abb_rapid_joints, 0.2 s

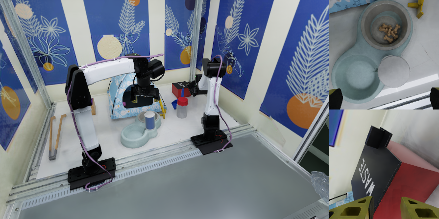R joints -17 105 42 41 -12 60, 464 -417 90, 92 -8 -38, -38 -40 -83, 24. L joints -74 93 95 -77 -21 -54, 157 3 230, 41 -12 -90, -28 -96 0, 82. Camera -586 180 670, 78 -30 -55, -35 -94 0
T_ROB_R: MoveAbsJ [-17.3,104.5,41.5,40.9,-11.9,59.7], vmax, fine, tool0;
T_ROB_R: g_MoveTo 23.8;
T_ROB_L: MoveAbsJ [-73.6,92.7,94.8,-77.5,-21.3,-53.9], vmax, fine, tool0;
T_ROB_L: g_MoveTo 82.4;

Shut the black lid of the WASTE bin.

T_ROB_R: MoveAbsJ [-18.2,103.0,39.9,43.0,-12.7,59.3], vmax, fine, tool0;
T_ROB_R: g_MoveTo 22.7;
T_ROB_L: g_MoveTo 82.8;
